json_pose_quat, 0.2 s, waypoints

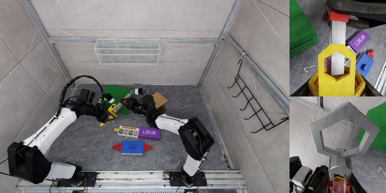R 367 63 237, 49 87 -10, 27 -26 -93, 26. L 299 134 200, 27 -62 -74, -75 -61 24, 67. Camera -138 -54 877, 65 -1 -76, -1 -100 1
{"right": {"position": [0.367, 0.063, 0.237], "rotation": [0.606, -0.740, 0.053, -0.286], "gripper": 0.026}, "left": {"position": [0.299, 0.134, 0.200], "rotation": [0.250, 0.858, -0.363, 0.264], "gripper": 0.067}}

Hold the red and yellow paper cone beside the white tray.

{"right": {"position": [0.358, 0.073, 0.235], "rotation": [0.613, -0.733, 0.064, -0.288], "gripper": 0.020}, "left": {"gripper": 0.060}}
